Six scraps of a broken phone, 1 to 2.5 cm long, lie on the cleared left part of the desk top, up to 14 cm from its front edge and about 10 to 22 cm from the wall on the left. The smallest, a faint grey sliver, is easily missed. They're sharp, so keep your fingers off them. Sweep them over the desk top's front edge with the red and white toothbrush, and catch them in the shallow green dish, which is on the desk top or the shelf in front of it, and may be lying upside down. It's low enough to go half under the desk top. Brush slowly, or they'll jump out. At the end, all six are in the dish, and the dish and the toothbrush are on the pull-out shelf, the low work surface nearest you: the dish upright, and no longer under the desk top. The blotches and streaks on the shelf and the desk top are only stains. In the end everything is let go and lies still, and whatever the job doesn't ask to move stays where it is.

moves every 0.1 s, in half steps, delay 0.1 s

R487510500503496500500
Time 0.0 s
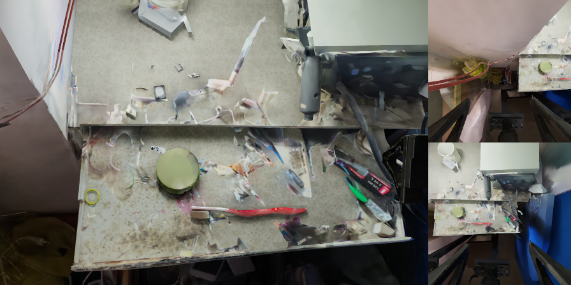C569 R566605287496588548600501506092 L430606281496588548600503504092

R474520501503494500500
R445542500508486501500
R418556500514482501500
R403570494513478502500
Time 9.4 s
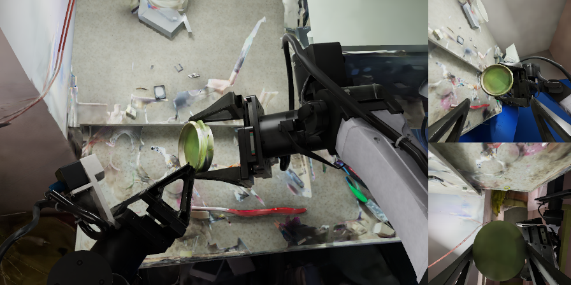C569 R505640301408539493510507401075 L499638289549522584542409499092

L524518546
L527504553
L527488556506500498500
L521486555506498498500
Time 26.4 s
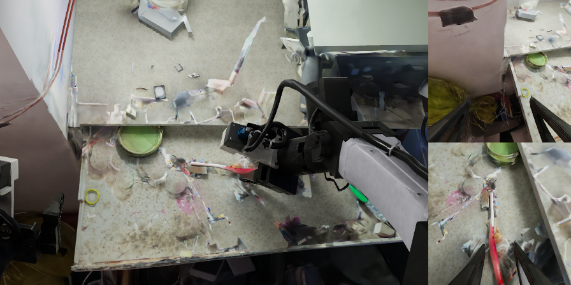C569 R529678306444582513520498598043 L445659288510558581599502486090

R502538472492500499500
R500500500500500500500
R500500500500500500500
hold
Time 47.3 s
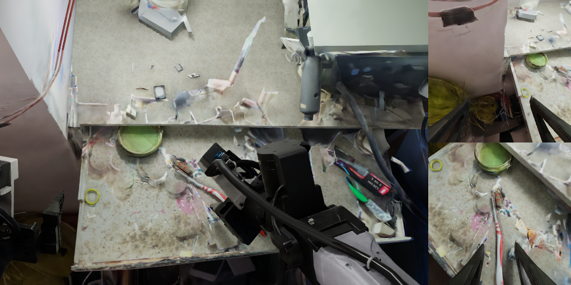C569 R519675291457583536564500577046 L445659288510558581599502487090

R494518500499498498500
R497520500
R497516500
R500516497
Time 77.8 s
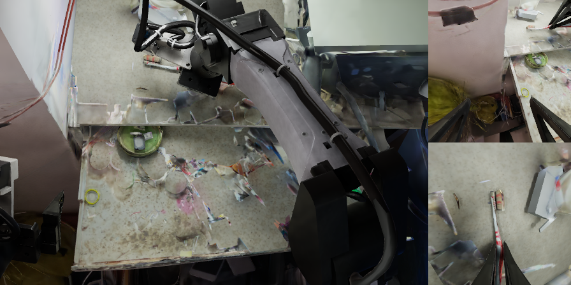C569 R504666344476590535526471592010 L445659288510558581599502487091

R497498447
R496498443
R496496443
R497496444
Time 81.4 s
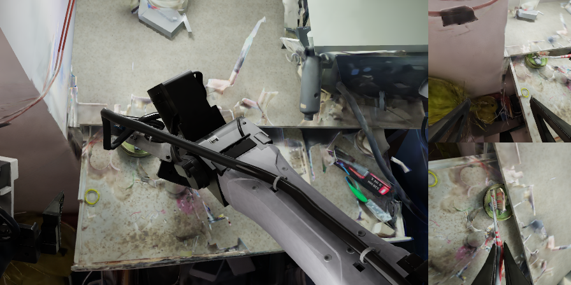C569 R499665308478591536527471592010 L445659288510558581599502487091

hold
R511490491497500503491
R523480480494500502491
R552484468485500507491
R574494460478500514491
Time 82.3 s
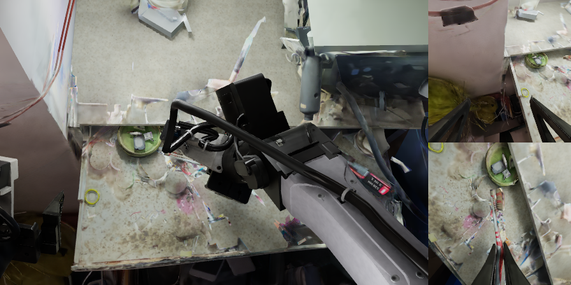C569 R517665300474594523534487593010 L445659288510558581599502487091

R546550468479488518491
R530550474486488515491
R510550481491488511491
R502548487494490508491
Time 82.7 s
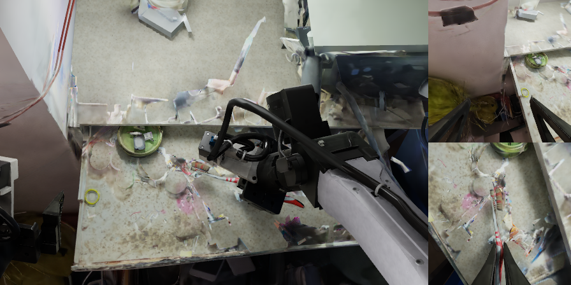C569 R527672296467593515534497594010 L445659288510558581599502487091

R498550489492494507491
R499550490491496505491
R499538490491496505491 L512500505
R499526490491496505491 L525502510498498501500
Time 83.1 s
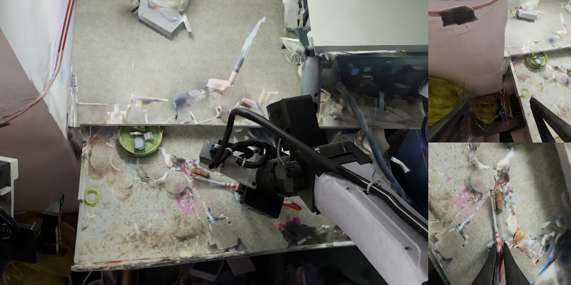C569 R527677296466593514532497595010 L445659288510558581599502487091

R501518492493496504530 L554502520497494500500
R501518492493498504530 L576500530494488500500
R509490489493498504520 L586490542497482500500
R515462487493498504500 L586482550500476500500
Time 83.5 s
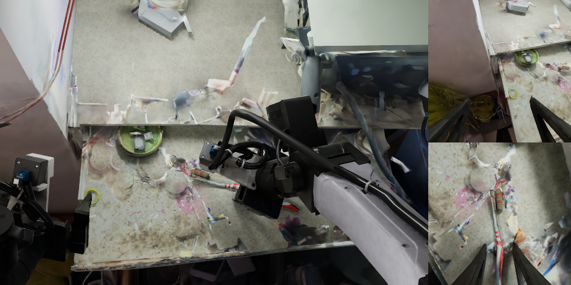C569 R527678296466593514531498595038 L457662290512562577598502483091

R522432492495498504500 L584484552502472499500
R521406509504498505500 L586486550502470499500
R534388518514496507500 L572500559502472499500
R547386512514496507500 L562514568502472499500
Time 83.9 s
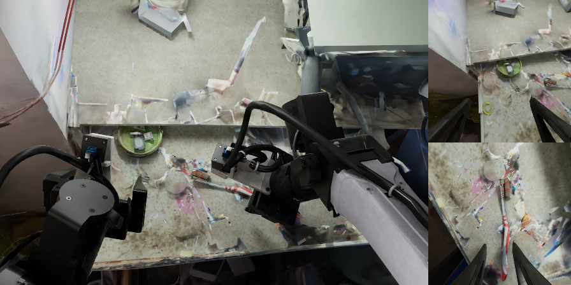C569 R532670291467594506532505594039 L474662297507565576599503488091

R561386503512496505500 L533530566502476499500
R562388502512494505500 L521534561502482499500
R539420509514492507500 L507524544502486499500
R514452517514490507500 L506514534502490499500
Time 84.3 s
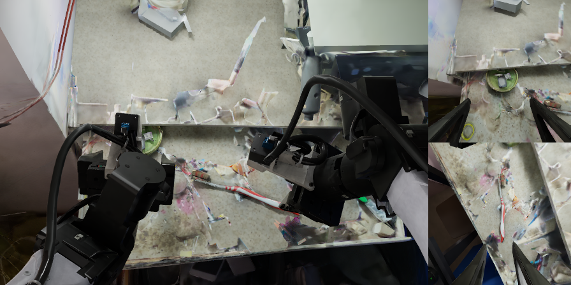C569 R542655288466594508534505594039 L481668306500566575600504497091

R498476513510492505500 L504502523503494497500
R496480511507494505500 L503496519504494499500
R498480510504496505500 L500494513504494499500
R498480510504498505500 L500494513504494499500
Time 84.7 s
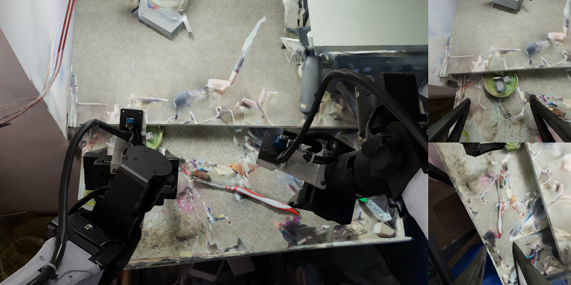C569 R543652289465593509531502595039 L482670308499567574600503498091

R498486510 L500494513
R498494504 L500494513
R500496503 L499496508
L500498506
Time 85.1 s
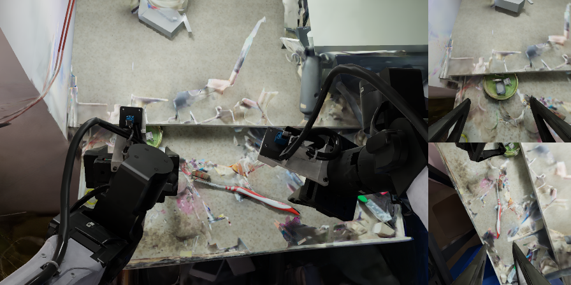C569 R543650290464592511530501595039 L482669309498566575600503500091

hold
hold
hold
hold
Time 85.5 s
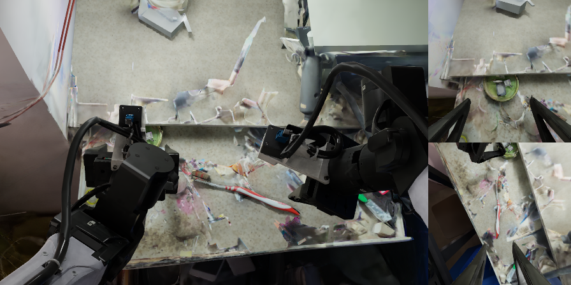C569 R543650291463592511530500595039 L482669309498565576600503501091

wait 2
L503514516
L503528531
L501542541
L498546541
L502538530496506501500
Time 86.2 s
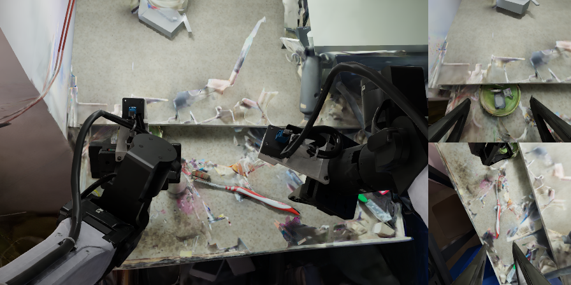C569 R543650291463592511530501595039 L482673315496564576600502503091

L504532520496508501500
L505518509496508501500
L504510502498506501500
L504504499498506501495
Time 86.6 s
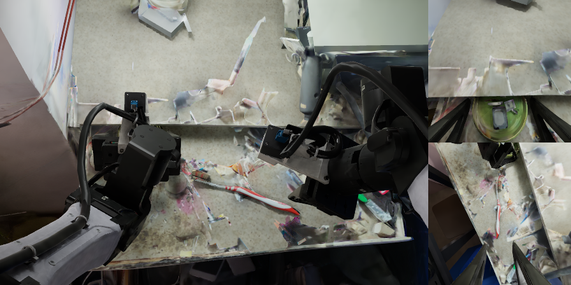C569 R543650291463592511530501595039 L482678319496565576600502503091

L503504497498506501495
L502506496496506501494
L502508496496506501494
L502506496496506501494
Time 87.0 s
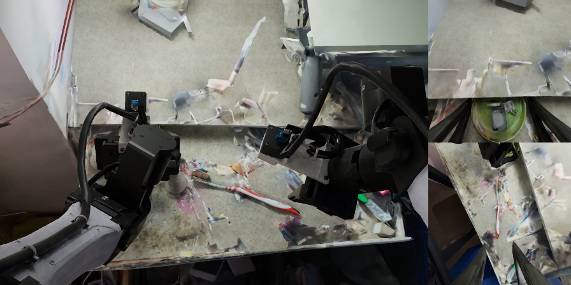C569 R543650291463592511530501595039 L482677319497565576600502502083

L500506497497504503494
L499504496498502501494
L499504496498500501494
L499504496497500500494
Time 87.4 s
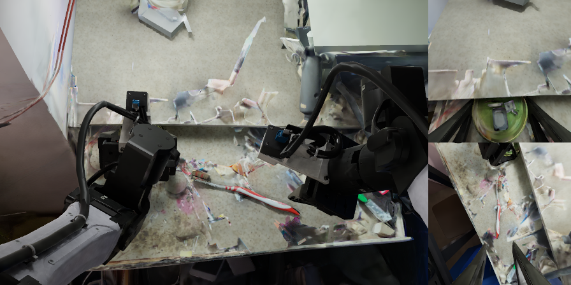C569 R543650291463592511530501595039 L482677319498565576600503501076

L499504496497500500495
L500504497498500501495
L500500484500500500507
L501498470
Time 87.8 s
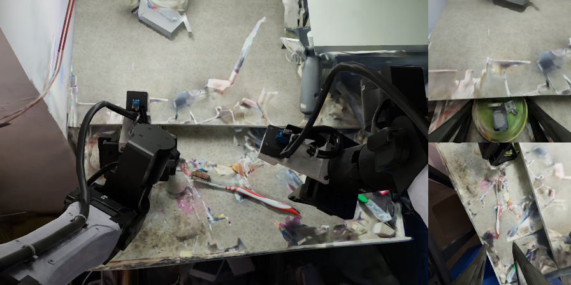C569 R543650291463592511530501595039 L482677319498565576600503501076

L501498452
L499498438
L501498431
L500498429
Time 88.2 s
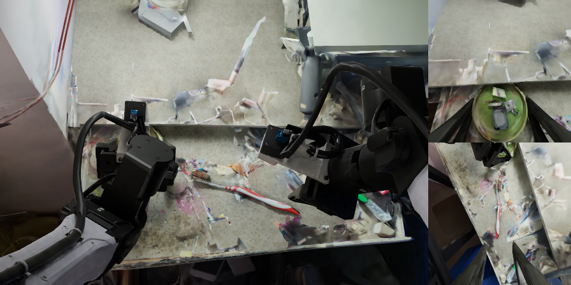C569 R543650291463592511530501595039 L482677315499565576600503500076

L498498428
L495498427
L494496450502494499500
L491496471502494499500
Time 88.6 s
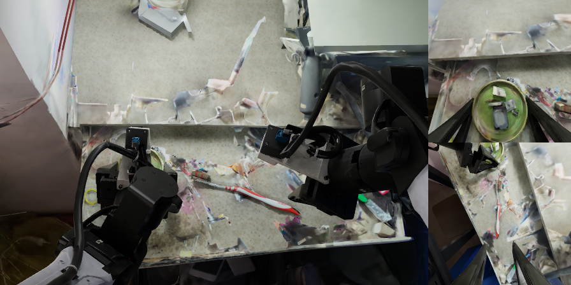C569 R543650291463592511530501595039 L483677303500566575600503498076

L493496485503494500516
L494496487503494500516
L494494490503494500509
L495492491504494499500
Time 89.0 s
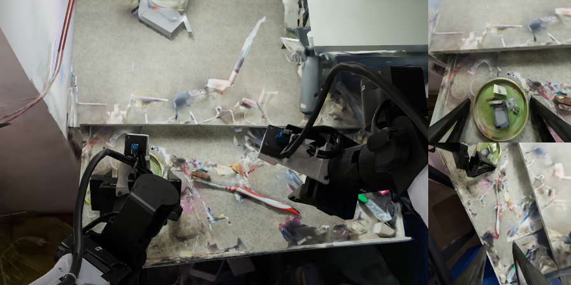C569 R543650291463592511530501595039 L483678301499567574600503499090

L495490494504496499500
L499490498
L500464482
L501442462
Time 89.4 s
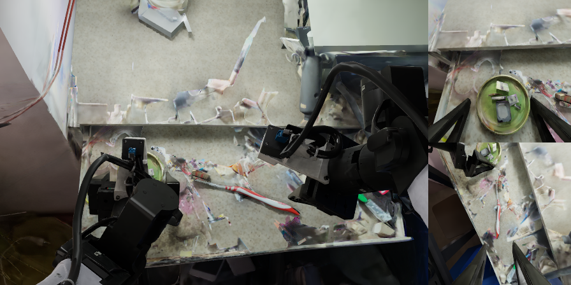C569 R543650291463592511530501595039 L482677300497566575600504501091

L505422451
L506416452505498496500
L504416449
L505406454505496496500
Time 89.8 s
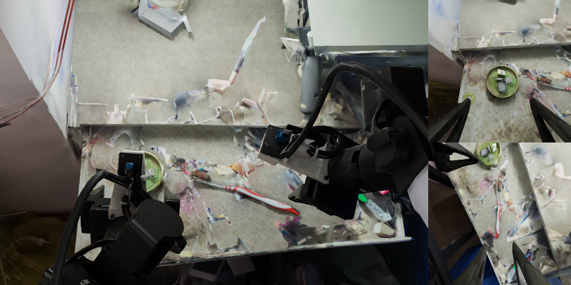C569 R543650291463592511530501595039 L482666290497568574600505499091

L511422482509496492500
L515444508512496490500
L509476513506496495500
L508488509
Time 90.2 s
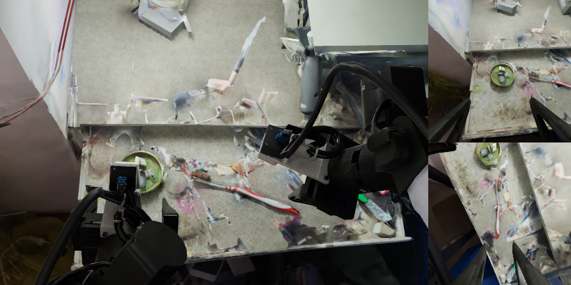C569 R543650291463592511530501595039 L482657284497566575600504500091

L509488511
L511488509
L509492508
L504498505
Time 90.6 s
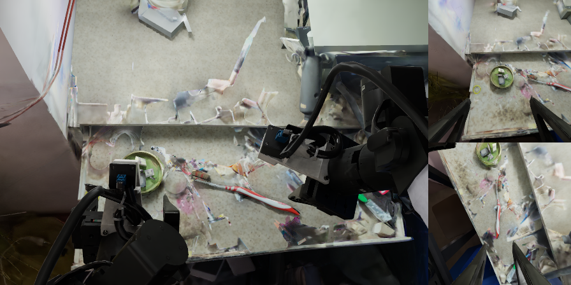C569 R543650291463592511530501595039 L483656285497565576600502501091

hold
hold
hold
hold
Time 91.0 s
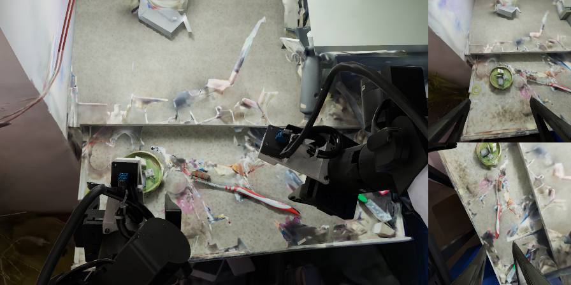C569 R543650291463592511530501595039 L483656286497565576600503501091

hold
hold
hold
hold
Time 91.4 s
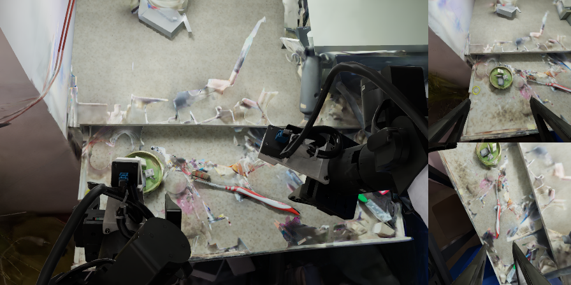C569 R543650291463592511530501595039 L483656286497565576600503501091

hold
hold
hold
hold
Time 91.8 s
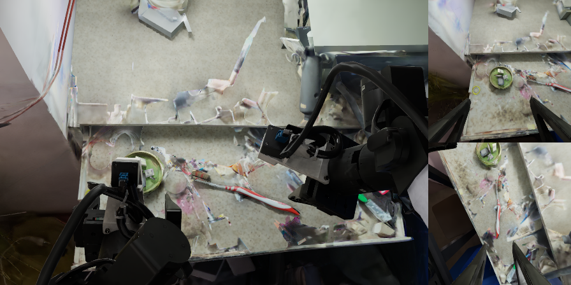C569 R543650291463592511530501595039 L483656286497565576600503501091

hold
hold
hold
hold
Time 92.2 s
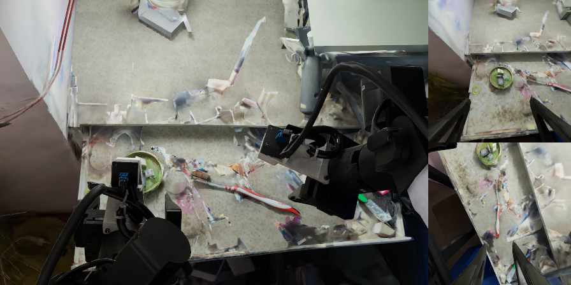C569 R543650291463592511530501595039 L483656286497565576600503501091

done
